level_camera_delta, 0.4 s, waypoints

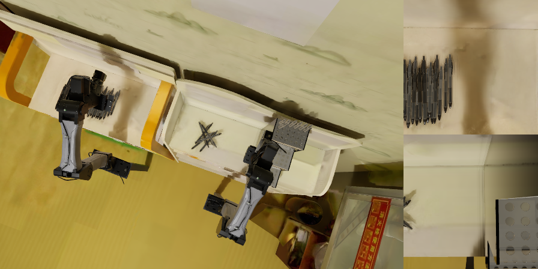R 225 1205 97, 13 90 42, 94 2 -33, 41. L -409 1197 327, 15 89 43, 94 0 -33, 92. Camera 1508, 0 99 14, 100 0 0

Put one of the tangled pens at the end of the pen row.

R344537560498546508499
